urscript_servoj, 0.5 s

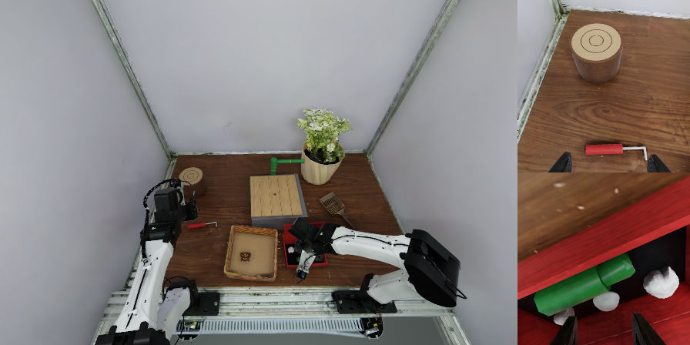R joints 53 82 42 -38 11 -106, 183 -122 41, 26 3 -97, 37 92 13, 47. L joints 7 52 43 -31 0 -1, 297 338 203, 76 8 -64, 11 -99 0, 60. Camera -121 62 873, 65 0 -76, -1 -100 -1
servoj([0.9163, 1.4397, 0.7322, -0.6641, 0.1940, -1.8444]) # right
rq_move(128) # right
servoj([0.1152, 0.9149, 0.7545, -0.5379, 0.0001, -0.0119]) # left
rq_move(92) # left

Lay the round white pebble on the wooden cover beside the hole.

servoj([0.9143, 1.4858, 0.6843, -0.5528, 0.1995, -1.8478]) # right
rq_move(132) # right
rq_move(89) # left
